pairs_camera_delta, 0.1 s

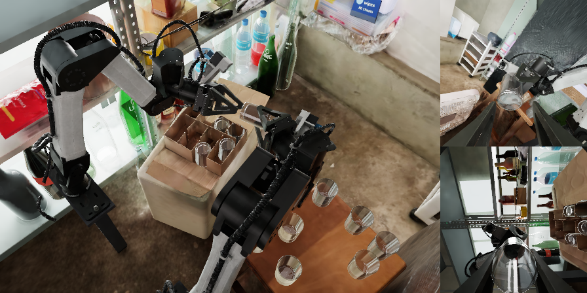R 97 -71 864, -52 -70 49, -4 60 80, 51. L 38 -97 870, 92 34 -21, -31 26 -91, 57. Camera 960, 0 -56 -83

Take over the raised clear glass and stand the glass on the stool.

R: position x=+27 y=+20 z=-15 rotation rx=-2.9 ry=+4.0 rz=-1.7 grip=-42 | L: position x=-21 y=+0 z=+10 rotation rx=+1.5 ry=-3.9 rz=+3.1 grip=+1
